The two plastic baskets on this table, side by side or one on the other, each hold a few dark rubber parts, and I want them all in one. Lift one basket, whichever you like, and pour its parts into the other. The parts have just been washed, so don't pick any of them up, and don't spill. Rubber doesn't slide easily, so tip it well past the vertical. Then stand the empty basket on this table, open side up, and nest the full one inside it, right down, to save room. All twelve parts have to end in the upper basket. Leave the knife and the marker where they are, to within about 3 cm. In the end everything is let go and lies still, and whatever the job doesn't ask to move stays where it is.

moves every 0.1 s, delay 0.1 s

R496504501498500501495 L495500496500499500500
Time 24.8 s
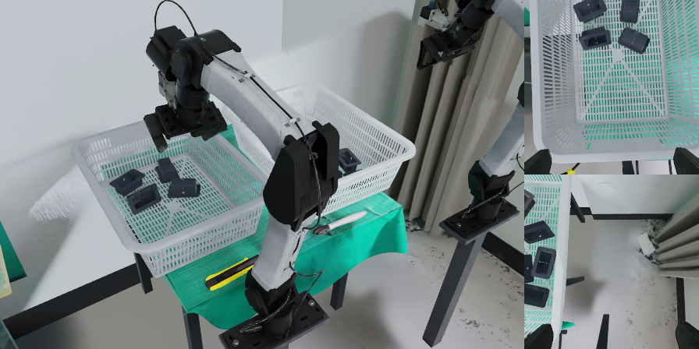C537 R610620528472587541583500556093 L461623435475589539586502551092

R491509502496500502495 L491500492500497500500
R482519505491499505494 L482500483500495500500
R472527507488499508500 L475500475500494500500
R459537509483499512493 L469500464500493500500
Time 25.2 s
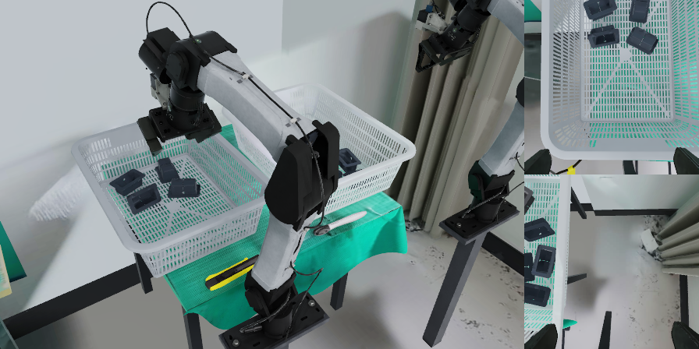C537 R609624529472589536583504556086 L457623431472589537582502557092

R451544508479499515495 L467500458501493500500
R446547507476499517494 L467499450501492500500
R444548505475499518495 L469497446502492500500
R449541503478500517493 L474496445502493501500
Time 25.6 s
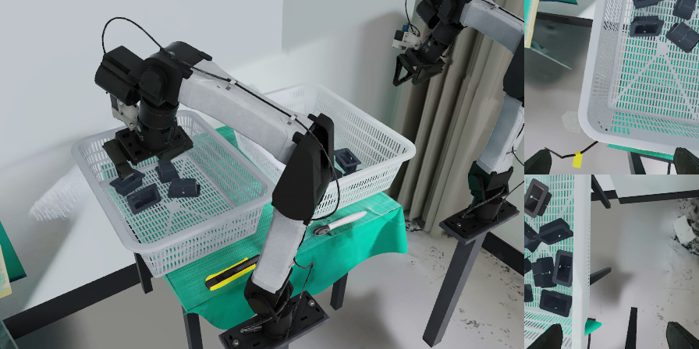C537 R596639534462591517581524554078 L445624413468590530571502570092

R454534500480500515495 L477492447502494503500
R464522497484500512494 L484491455502497504500
R471515497488500510500 L488490461503498504500
R481507496493500508500 L492491473503501504500
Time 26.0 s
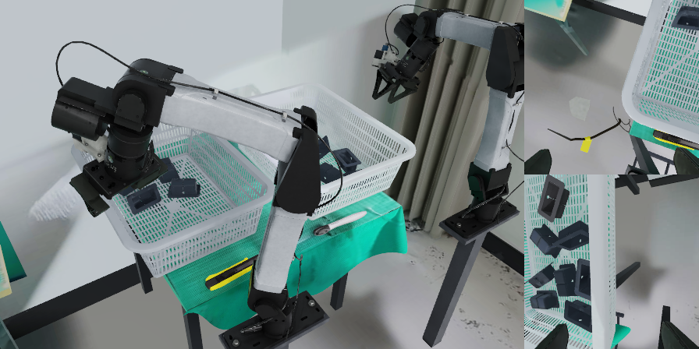C537 R584651536452588501577542547070 L438625393465591524560501580092

R487502496495500506500 L494491482502502504500
R490500496497499504500 L496491494502503504500
R491500497498499503500 L497491499502503504500
R492500498498499503500 L497491502502503504500
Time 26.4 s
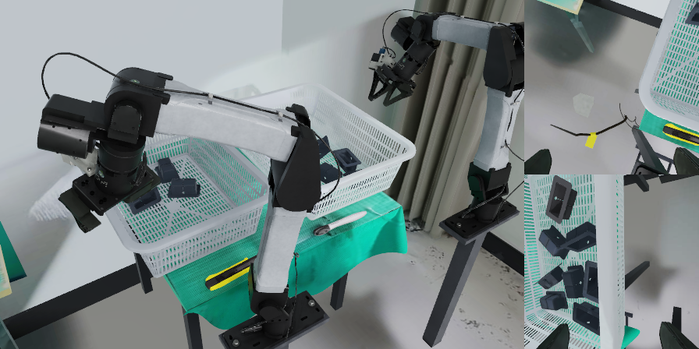C537 R582652536449586498576547545069 L437625386465590524558501582092

R492500498498499503500 L497491502502503504500
R494500499 L497491503502503503500
R496500499 L497491503502502503500
R498499500 L498493502502502503500
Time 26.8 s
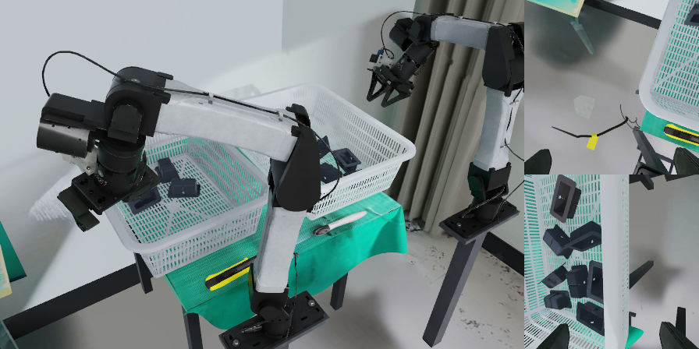C537 R580652535447585496575549544069 L437624386464590525559502581092

L499497501
L500498501
hold
hold
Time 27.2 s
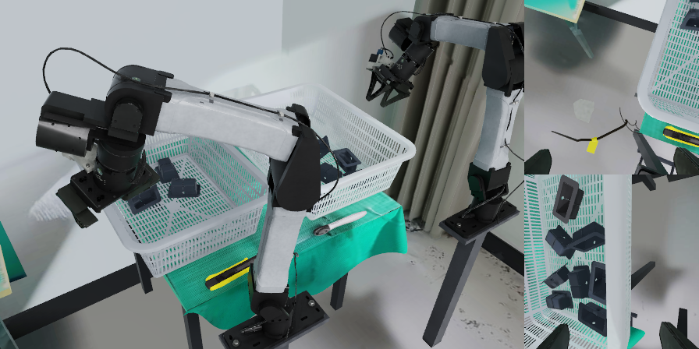C537 R580652535446584496574550544069 L437623387463589527560501580092

hold
R497504500500500500494
R495508500500500500493
R489518498499500500491
R486526496498500500494
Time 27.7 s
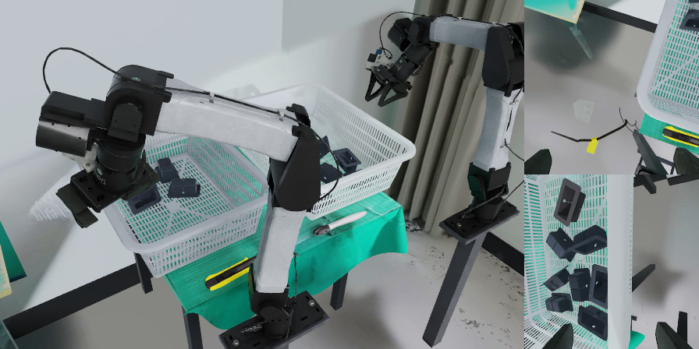C537 R578653536445584497574550546061 L437623387463589527560501580092

R482534495497501500491
R480538495496501500493
R481536495495502500491
R483534494495502500494
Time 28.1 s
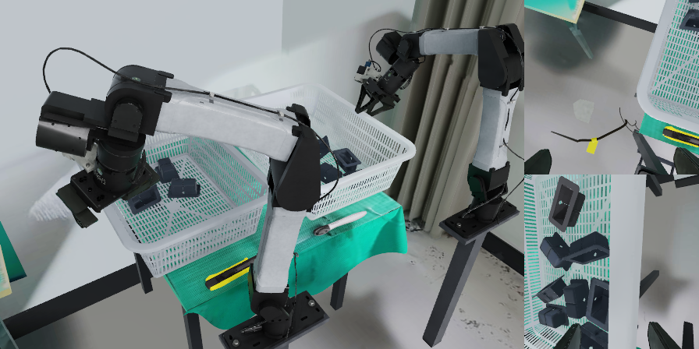C537 R571663535444583497572551547050 L437623387463589527560501580092

R488525495496502500492
R491518495497501500494
R496510497
R499505498
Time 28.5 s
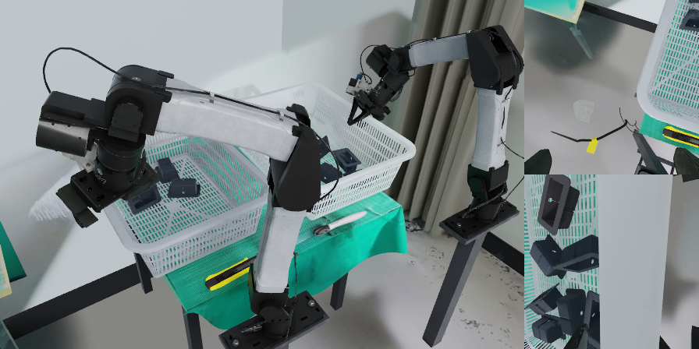C537 R566671534443582495572553545041 L437623387463589527560501580092

R501503498
R501503499
R501503499
R501503499
R501502499
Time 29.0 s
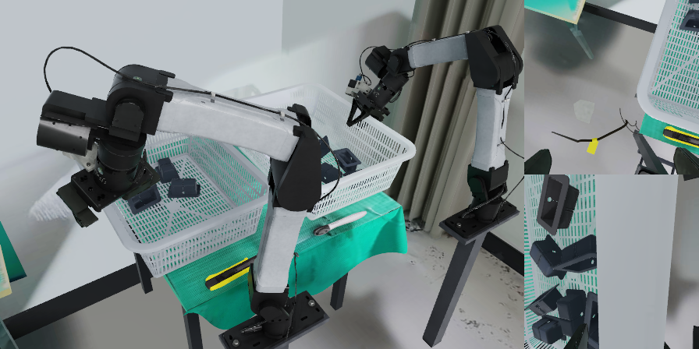C537 R566672534443582495572553544041 L437623387462589527560501580092

hold
hold
hold
R500501500500500500460
R500500500500500500460
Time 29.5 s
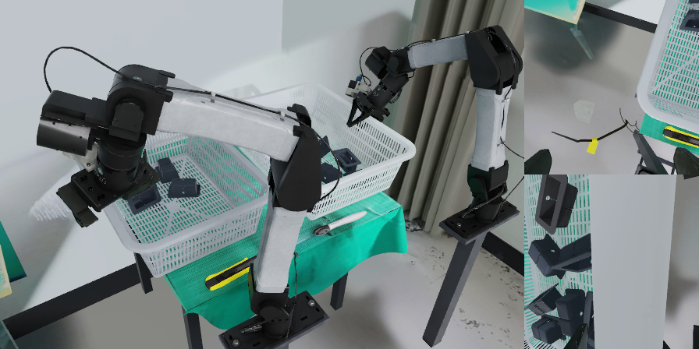C537 R567672534444583495573552544030 L437623387462589527560501580092

R499499499499500501482
R498497498498500502483
R498497498499500502483
R498497499499500501483
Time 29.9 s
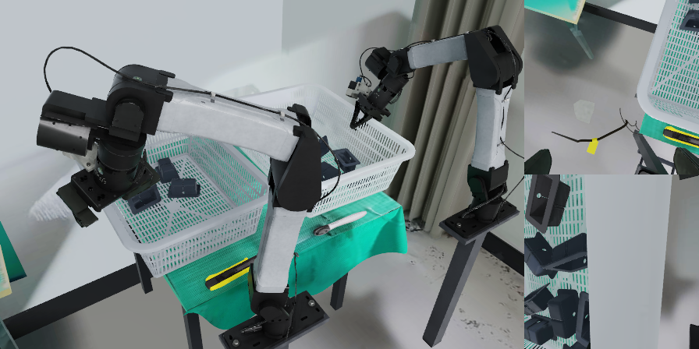C537 R567673534445583495574551544017 L437623387462589527560501580092

R499491500499500502490
R500485502499500503490
R502472505500501505490
R502458509502501507490
R500437512503503510490
R498418516506504514490
R489398518510505520490
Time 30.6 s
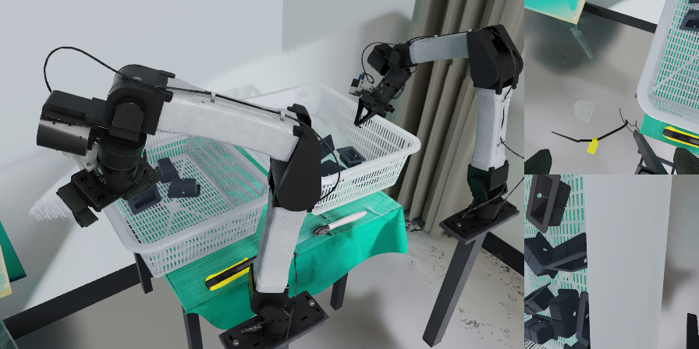C537 R570669534448585492576550542017 L437623387462589527560501580092

R480381517514506525490
R471375508515506527490
R467375497515505527490
R465387489514504524490
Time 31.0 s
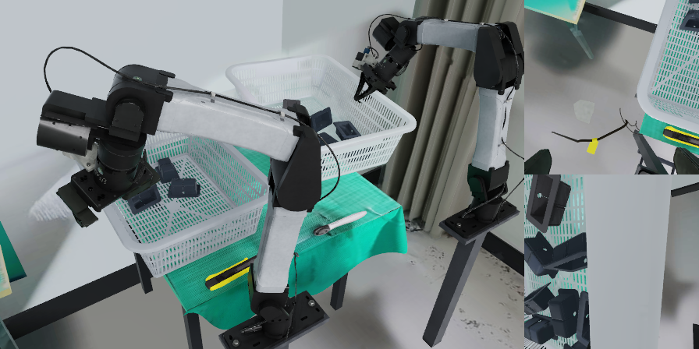C537 R568653540443582502576552540017 L437623387462589527560501580092

R463400481512502522490
R470416481511502519490
R478425486511503517490
R489431493511503515490
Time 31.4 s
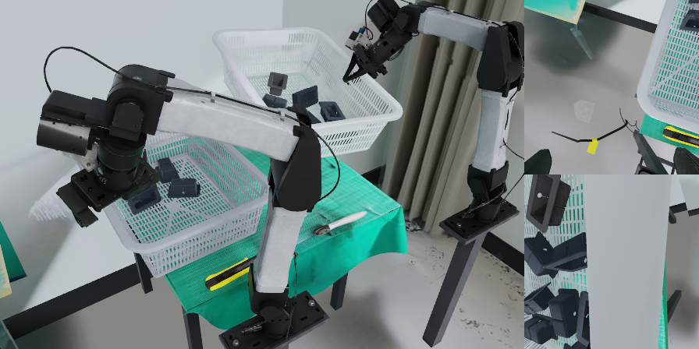C537 R557637537435575509572557540017 L437623387462589527560501580092

R495433496511503515490
R496433497512501515490
R496434495511500515490
R495434494512499516490
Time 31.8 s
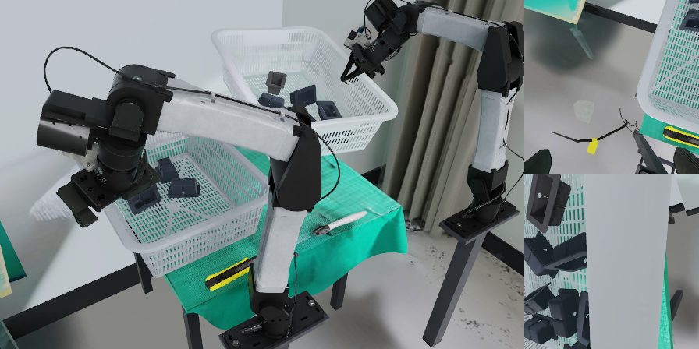C537 R557637538436576512574556538017 L437623387462589527560501580092

R495434494511498516490
R496439493510498515490
R497450492508498512490
R498469492504498508490
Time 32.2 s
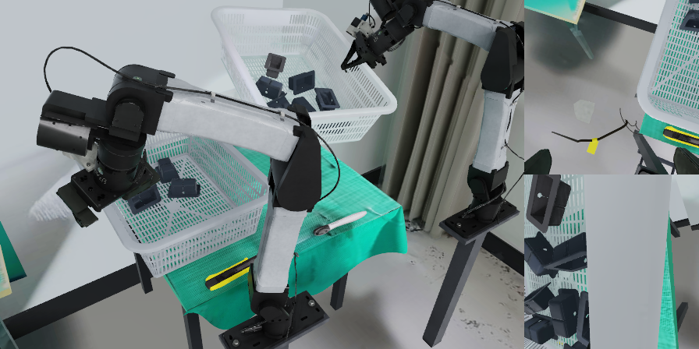C537 R556628538432571517570558541017 L437623387462589527560501580092

R499489496501499503490
R499505501
R500512505499501497490
R500512505499502497490
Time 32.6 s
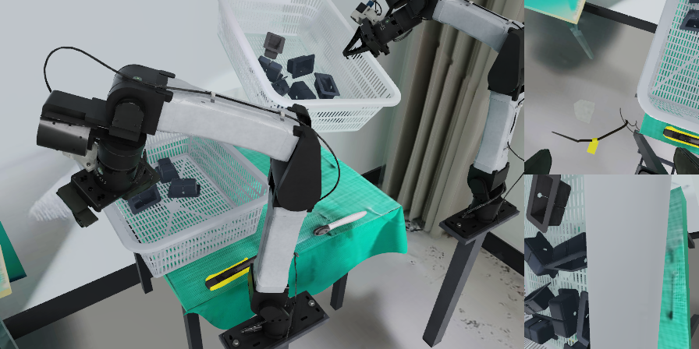C537 R555617535424563518563563546017 L437623387462589527560501580092

R500512505499502497490
R496508503500502497490
R491504501500503498490
R481495496503504500490
R472486493505505502490
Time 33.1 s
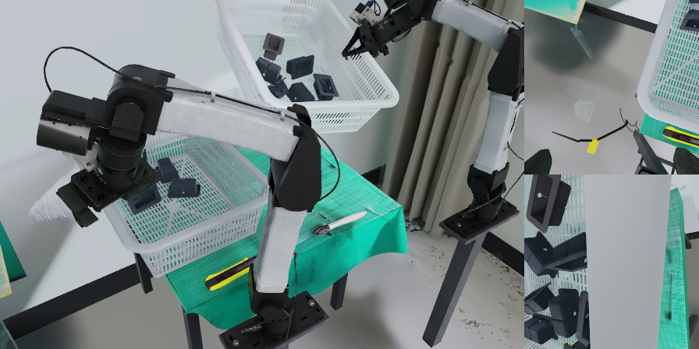C537 R554617535425564520564561546017 L437623387462589527560501580092

R461477488508508504490
R454471486510511505490
R447467484513515506490
R444466484515519507490
